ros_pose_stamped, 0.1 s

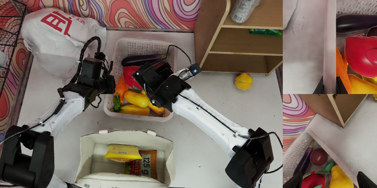R 405 -62 181, 68 -33 -66, -69 -60 -41, 80. L 425 175 92, 55 -27 -79, -8 -96 27, 15. Camera 32 44 905, 39 1 -92, 4 -100 1
right_pose: {position: {x: 0.4055, y: -0.0620, z: 0.1806}, orientation: {x: -0.793, y: 0.448, z: -0.413, w: 0.024}}
right_gripper: {position: 0.0796}
left_pose: {position: {x: 0.4255, y: 0.1748, z: 0.0917}, orientation: {x: 0.945, y: 0.002, z: 0.293, w: 0.143}}
left_gripper: {position: 0.0148}

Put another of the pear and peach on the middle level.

right_pose: {position: {x: 0.3765, y: -0.0399, z: 0.1571}, orientation: {x: -0.803, y: 0.479, z: -0.354, w: -0.014}}
right_gripper: {position: 0.0807}
left_pose: {position: {x: 0.4254, y: 0.1746, z: 0.0919}, orientation: {x: 0.945, y: 0.001, z: 0.293, w: 0.143}}
left_gripper: {position: 0.0094}
